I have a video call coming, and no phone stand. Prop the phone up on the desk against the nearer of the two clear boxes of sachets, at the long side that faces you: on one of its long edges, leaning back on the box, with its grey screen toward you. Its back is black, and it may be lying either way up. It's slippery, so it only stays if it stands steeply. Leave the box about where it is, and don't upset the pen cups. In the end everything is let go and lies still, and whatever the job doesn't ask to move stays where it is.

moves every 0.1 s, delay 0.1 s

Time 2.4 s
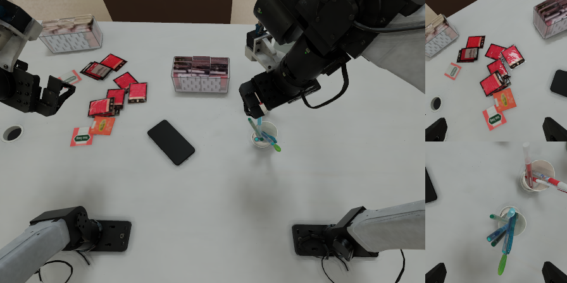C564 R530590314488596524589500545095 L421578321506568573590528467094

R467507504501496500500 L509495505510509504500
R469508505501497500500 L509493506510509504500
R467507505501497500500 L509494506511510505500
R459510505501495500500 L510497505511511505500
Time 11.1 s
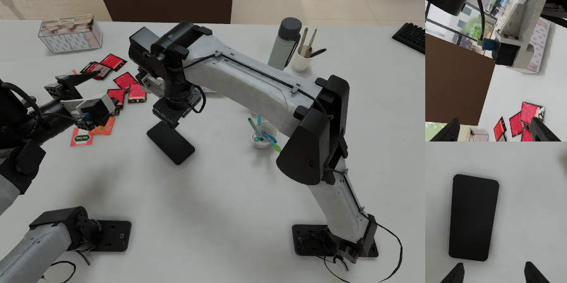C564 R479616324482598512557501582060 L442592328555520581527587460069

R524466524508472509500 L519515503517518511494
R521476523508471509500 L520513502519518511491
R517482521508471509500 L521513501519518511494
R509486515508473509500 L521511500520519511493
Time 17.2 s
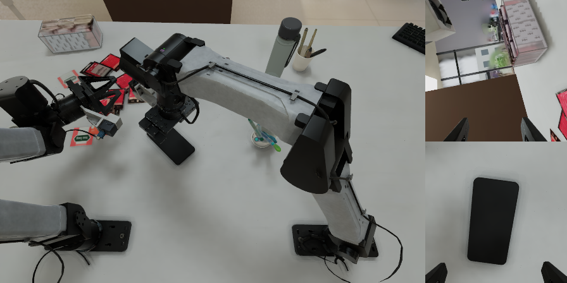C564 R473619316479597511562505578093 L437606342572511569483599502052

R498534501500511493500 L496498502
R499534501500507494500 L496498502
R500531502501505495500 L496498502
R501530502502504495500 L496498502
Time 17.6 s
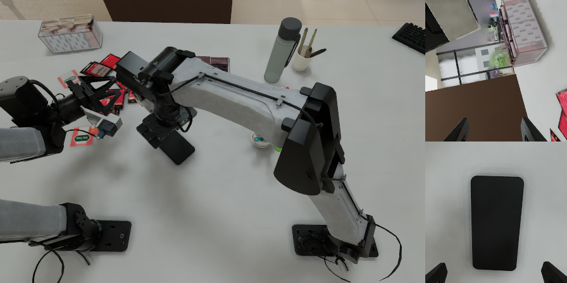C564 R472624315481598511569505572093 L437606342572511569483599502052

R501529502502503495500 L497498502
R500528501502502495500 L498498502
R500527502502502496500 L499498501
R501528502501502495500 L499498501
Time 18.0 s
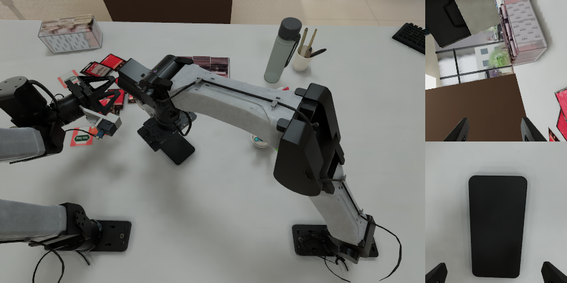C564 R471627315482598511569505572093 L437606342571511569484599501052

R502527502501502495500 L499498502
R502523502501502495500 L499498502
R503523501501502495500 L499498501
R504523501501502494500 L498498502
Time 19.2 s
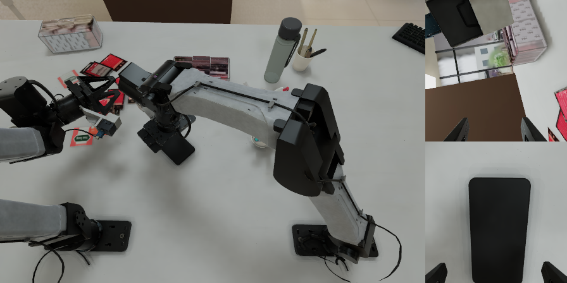C564 R470629315481597512570505572093 L437606342571511569484599501052

R504519501500502495500 L500498501
R504518501500501495500 L500498501
R504517501500501495500 L500498501
R504517501500501495500 L500498501
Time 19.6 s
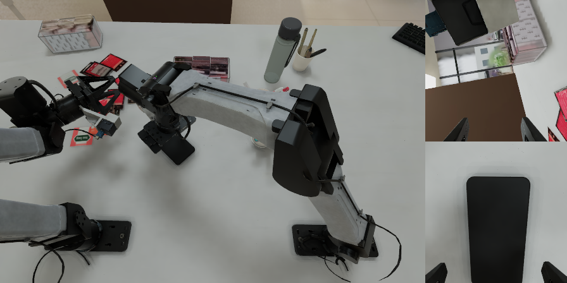C564 R470630315482598513570504571093 L436606342571511569484599501052

R504516501500501495500 L500498501
R504516501500501496500 L500498501
R503515501500501496500
R504515501500501496500
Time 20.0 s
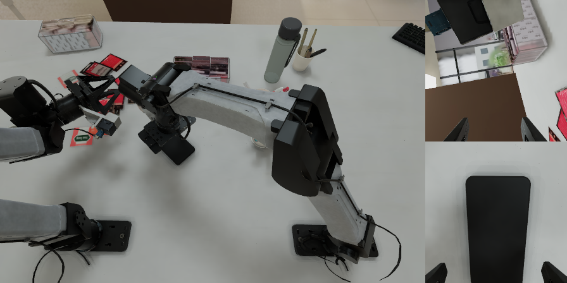C564 R471630315482598512570504571093 L436606342571511570484599501052

R503514501500501496500
R503515501500501496500
R504515501500501496500
R504515501500501496500
R504515501500501496500
R504514501500501496500
R503521500500501496500
R503526500500501496500
R502531499500501496500
R501531500501501497500
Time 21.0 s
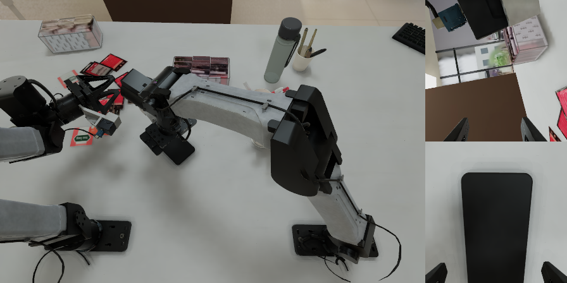C564 R471633314484598512570503571093 L436606342571511570484599501052

R500525501
R500521501
R499519503
R500519502
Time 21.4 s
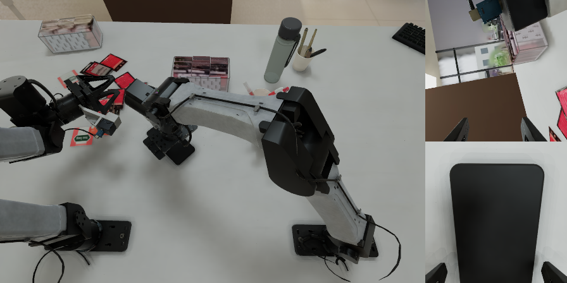C564 R471639314484598512570502571093 L436606342571511570484599501052

R500519502
R501516501
R501517501
R502518500
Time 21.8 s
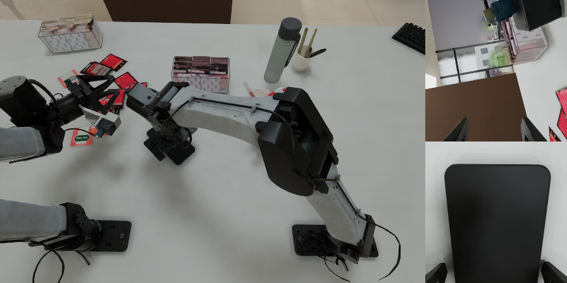C564 R471641314484598513570502571093 L436606342571511570484599501052

R502519500500501497500
R503519499499501497500
R504519499499501497500
R504519498498501497500
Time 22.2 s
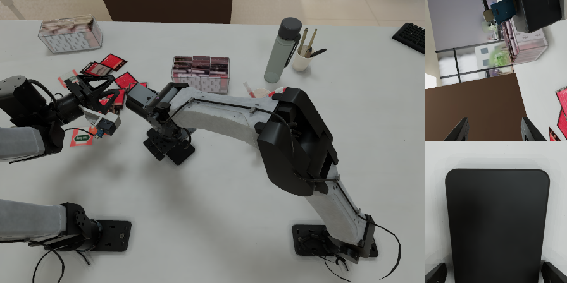C564 R470642315483598514570502571093 L436606342571511570484599501052

R504519498498501497500
R505519498498501497500
R505519498498501497500
R505519498498501497500
R505519498498501497500
R505519498498501497466
R505519498498501497466
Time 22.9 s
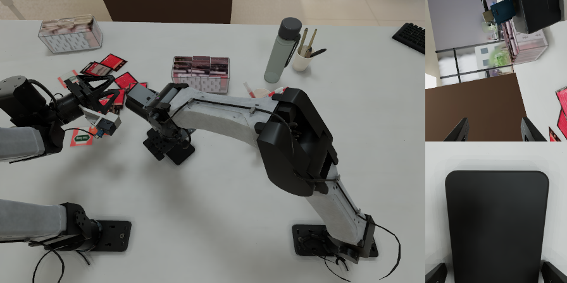C564 R470642315483597515571501571085 L436606342571511570484599501052

R506519497497501496482
R507519497497501496484
R507519497497501496484
R507519497497501496484
R507508497497501495490
R507497497497501496490
R508482498497501496490
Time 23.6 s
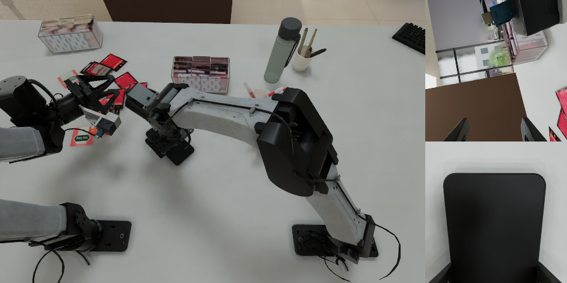C564 R470642315482597515571502571076 L436606342571511570484599501052

R509468499498501496490
R507457501
R505449505500498500490
R507446507501496501490
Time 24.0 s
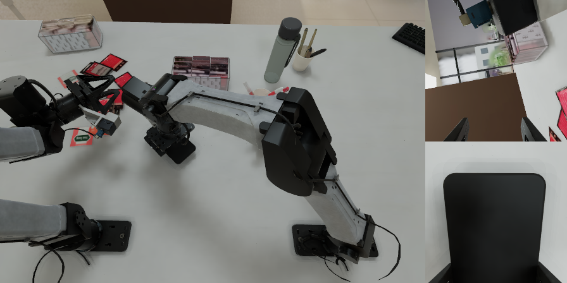C564 R471635314486598513571501571076 L436606342571511570484599501052

R511444509501494501490
R511456507501494501490
R513455509502491502490 L504500499500501500500
R515454510503487503490 L507500498500502500500
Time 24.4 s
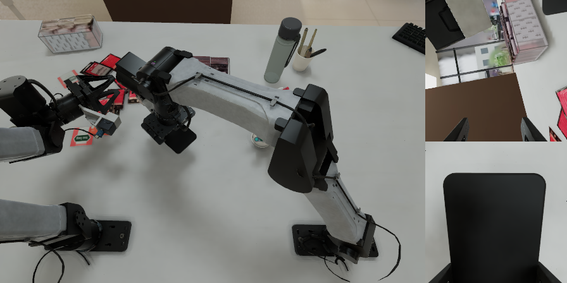C564 R473624317486598513568500573076 L436606342571511570484599501052

R515445513504484505490 L509500497
R517440519506480508490 L516501495500504500500
R520437522507476510490 L522502493499506500500
R523444522508473511490 L529504491499509500500
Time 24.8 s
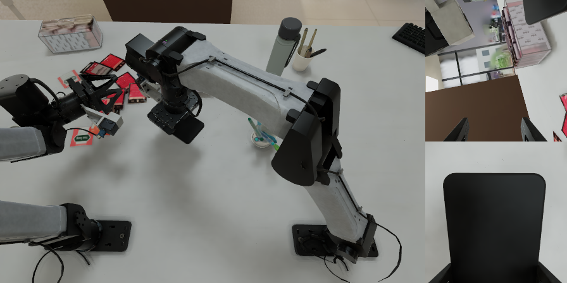C564 R479618322485598511558500581076 L440604342573510567484599503052

R521450521509471512490 L531505489498511500500
R518461518509470512490 L532507488498512500500
R511471514508471511490 L530506488498512500500
R503476509508476511490 L523506490498510500500
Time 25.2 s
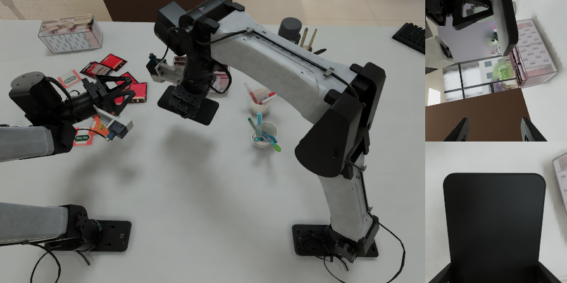C564 R488611330477597509539500592076 L450604339580510559484599505052

R498479506507480510490 L519506491498509500500
R496477503507483510490 L517505492499508500500
R494474504507486511490 L516505493499507500500
R494473503507488511490 L514505494499507500500
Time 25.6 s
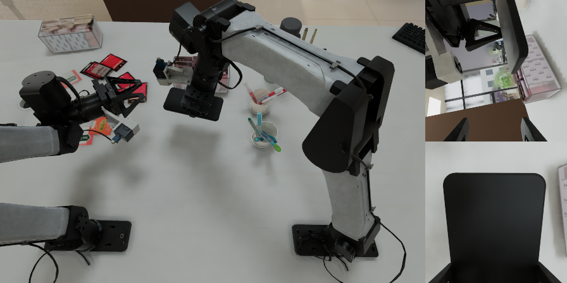C564 R490614332474596506523500597076 L456604337584510553485599506052

R495471503506491510490 L509506496499505500500
R495470503506494509490 L508506496499504500500
R495469502506496509490 L509506496499504501500
R494469501505497509490 L511506496499504501500
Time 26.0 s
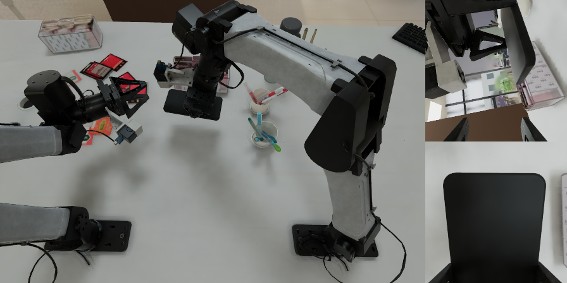C564 R490615332472596505516500599076 L459604336586510550485599506052

R495470500505497509490 L510506496499504500500
R495470500505498508490 L507506498499503500500
R495470500505498508490 L504506499
R495469501505498508490 L502507500
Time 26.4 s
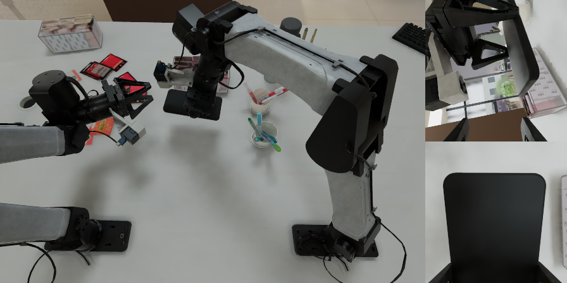C564 R490615332471596505515499599076 L462604335588510547485599507052

R495469501505498508490 L502507500
R495469501505498508490 L501507500
R495469501505498508490 L501507500
R495469501505498508490 L501507500
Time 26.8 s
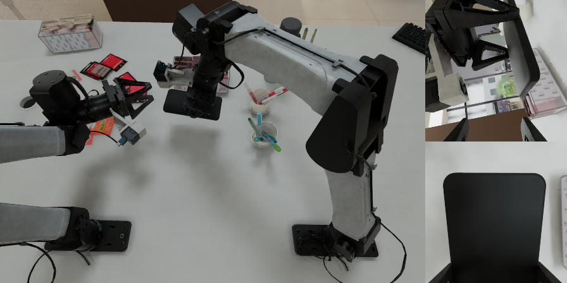C564 R490614332471596505515499599076 L462604335588510547485599508052

R496472501504498507490 L501507500
R497480501503499505490 L501507500
R497491502501499503490 L501507500
R498498502 L501506500
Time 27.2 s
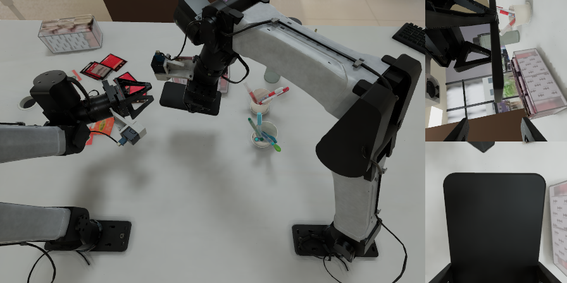C564 R489608332466594508514497599076 L462604335588510547485599507052

R498499503 L501504499
R498499503
R498499503
R498499503
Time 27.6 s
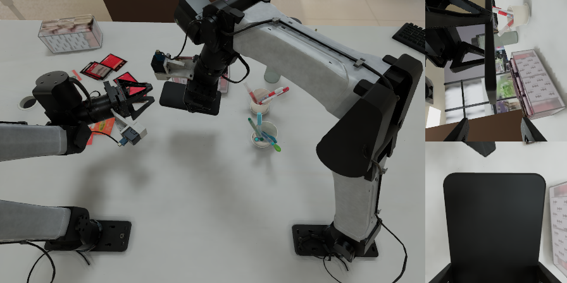C564 R489607332465593508513497599076 L462605335588510546485599506052

R498499502
R499501502
R499502501
R499503501
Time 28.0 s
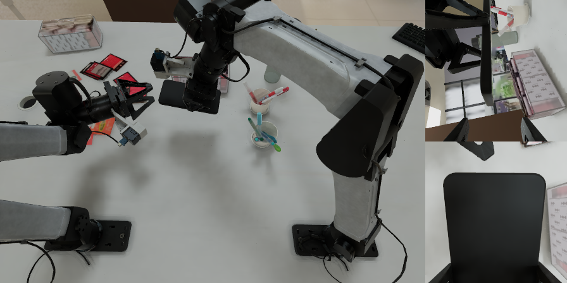C564 R489606332464593508513496599076 L462605335588510546485599507052

R500502501
R500503501
R499503501
R499502501
R499503501
R499503501
R500503501
R499503501 L507498500
R499503501 L515496500
R499503501 L522497505
R500503501 L524497513499497500500
R499503501 L519497518499495499500
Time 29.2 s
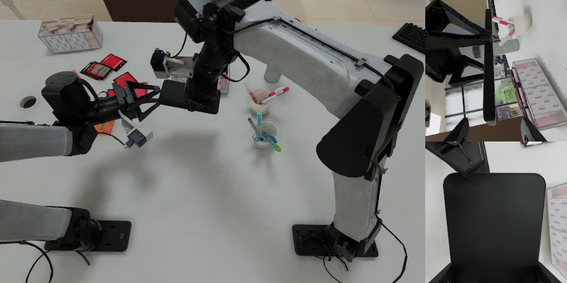C564 R489606332464593508513496599076 L468606333590511542485599507052

R499503501 L514495522500494499500
R499503501 L505492519501494499500
R499503501 L500491516502494499500
R499503501 L497491512502495499460
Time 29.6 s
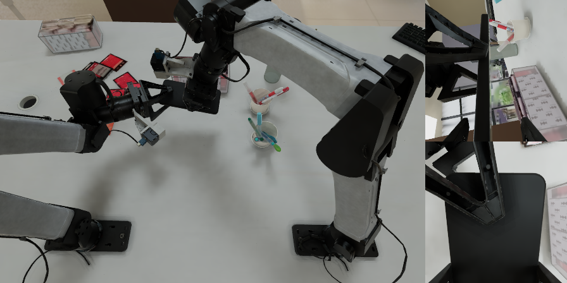C564 R489606332464593508513496599076 L474607335590512542485599505052

R499503501 L498491511502496499460
R499502501 L498492510501496499467
R499502501 L497497509499496499487
R499502501 L497498508499496500490
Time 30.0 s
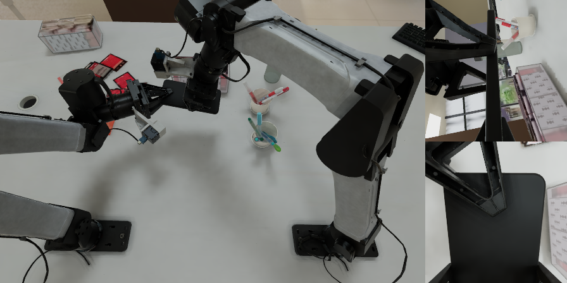C564 R489606333464593508513496599076 L475605336590510542486599507010

R499503501 L497499508500496501490
R499503500 L497499508500496501491
R499503500500501499519 L497499508500496501491
R499503500500501499519 L496499508500496501491
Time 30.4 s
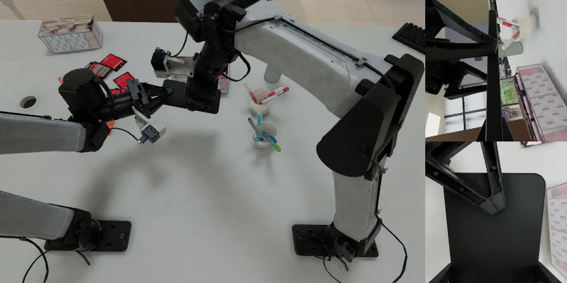C564 R489606333464593508513496599078 L475605336590510542486599506010

R499503500500501499514 L496499508500496501491
R501505500 L497495507502497500491
R501506499 L498493507503497500491
R502506499 L498492507503497500491
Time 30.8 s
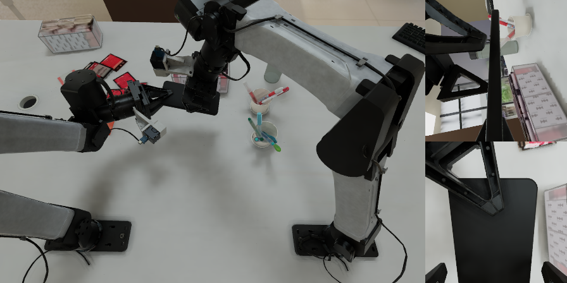C564 R489606333463592509513496599093 L474607336589512543485599503009

R508494498 L498491507503497500491
R514483496 L498491506503498500491
R524473493 L498490506504498499491
R534470491 L498489506504498499491
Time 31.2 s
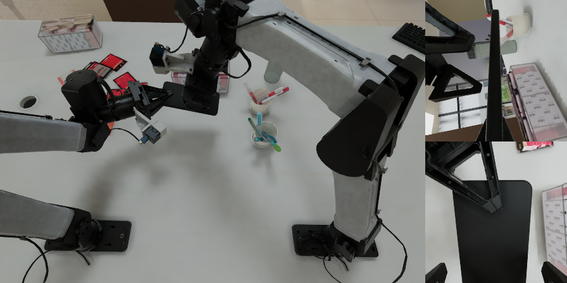C564 R489603333462592510514495599093 L474608337589513544485599502009

R540468488498500497500 L498489506504498499491
R532478489498499497500 L498489506504498499491
R532483487497499497500 L498489507500498499491
R536489485496498496500 L498489507496497499491
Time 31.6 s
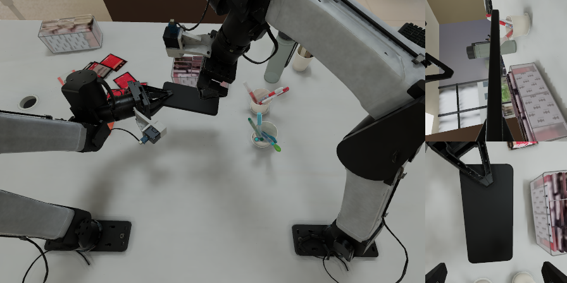C564 R499591333461591512515493599093 L474608337589513544484599502009

R541489485496498496500 L498488508492497499491
R545491485496499496500 L498484511487496499491
R543495484496499496500 L497479514484495499491
R529503485495498496500 L497479515481494499491
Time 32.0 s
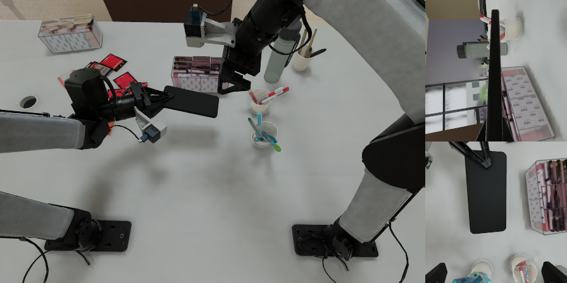C564 R510584331461591514516492598093 L474611337588520542483598489009

R515508488494497496500 L496484514477494499491
R506512491494497496500 L495489512475494499491
R504514492494498496500 L495490511474494499491
R503513494495499496500 L494491511473494499491
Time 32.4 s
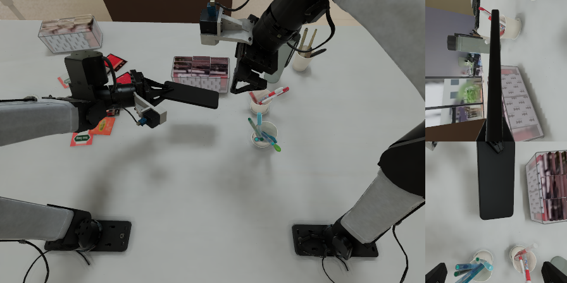C564 R515582329461591513515492599093 L474609340587530540483593467009

R503513494495499496500 L494493512473494499491
R503513494495499496500 L493497512472494499491
R503513495495500496500 L493500511471494499491
R503513495495500496500 L493499510470495499491
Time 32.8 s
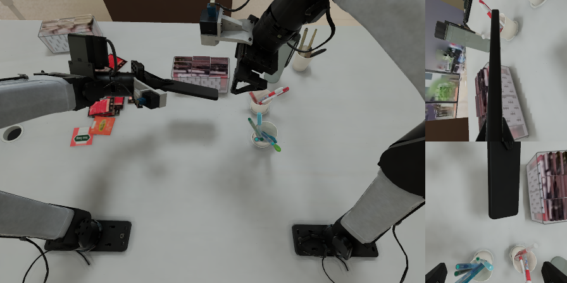C564 R515582329461591513515492599093 L474608343585540534483582445009

R503513495495500496500 L493497510471495499491
R503513495495500496500 L493496509471495499491
R503513495495500496500 L494497507471495498491
R503512496495500497500 L495498505471495498491
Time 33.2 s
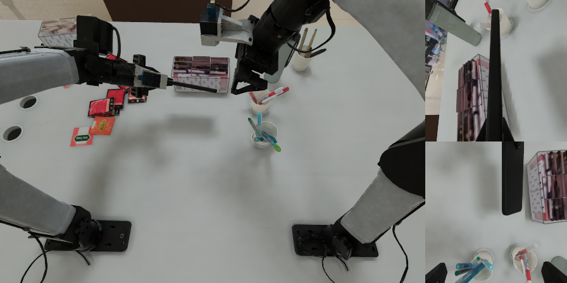C564 R515582329462591512515493599093 L472610348583550525485563424009

R502512497496500497500 L495498505470495498491
R502511498497500498500 L495498505470495498491
R501510499497500498500 L495497505470495497491
R500507500 L495499503470495497491
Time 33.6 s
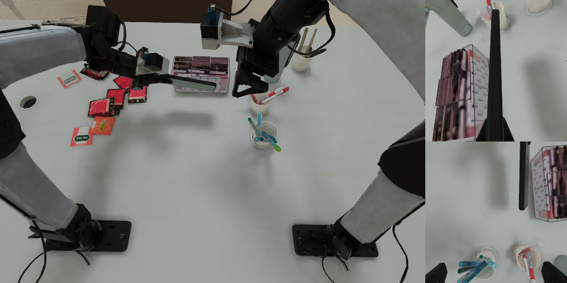C564 R516584328463592510515495599093 L472612351581557515487541410009

R500505501 L495499501469496497491
R500505501 L496499501469496496491
R500505501 L496499500469495496491
R499505501 L496501498468495495491
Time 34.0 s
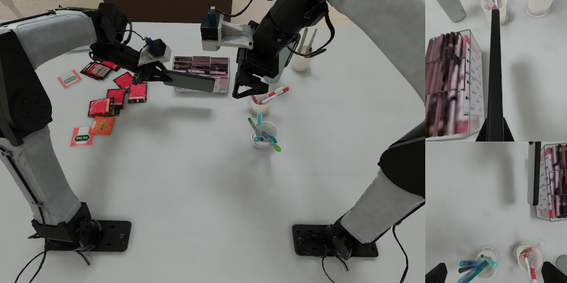C564 R516584328463592510515496599093 L471616356579561503490517402009

R499505501 L497503497468495495491
R499505501 L498504497470495494491
R500505501 L499505495471495494491
R500505501 L500501493477495494491
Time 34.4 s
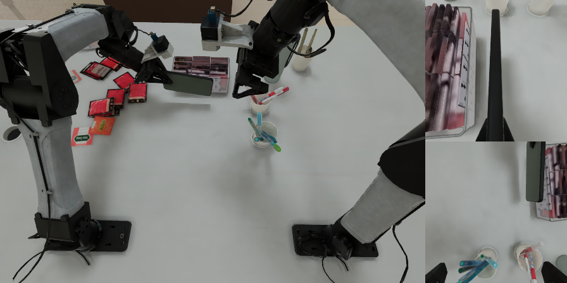C564 R516584328463592510515496599093 L469623359578562490493492401009

R500505501 L501498494483496493491
R499505501 L501490493488496493491
R499505501 L502488496492496493491
R500504501 L501489498493496493491
